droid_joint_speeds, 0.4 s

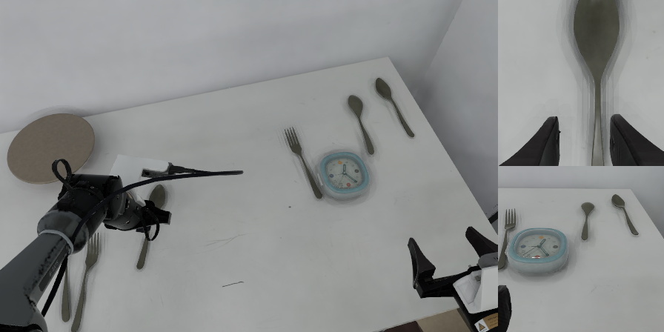R joints -2 0 2 -6 17 4, 178 -310 143, 96 -8 -27, -7 -100 4, 89. L joints -21 106 -68 -2 40 1, 379 160 56, 26 -8 -96, -37 -93 -2, 28. Camera 13 44 770, 51 -13 -85, -25 -97 0

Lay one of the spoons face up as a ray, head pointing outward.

[0.00, 0.00, 0.00, 0.00, 0.00, 0.00, 0.00, -0.02, 0.12, -0.09, 0.00, 0.03, -0.01, 0.69]
